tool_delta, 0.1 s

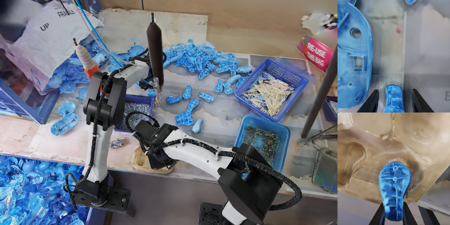R -29 780 235, -3 100 8, 95 0 30, 23. L -83 826 605, 3 94 34, 99 0 -10, 46. Camera 851, -1 87 49, 100 2 0

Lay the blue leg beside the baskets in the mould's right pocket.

R495503514499495501489 L489500508500498500501
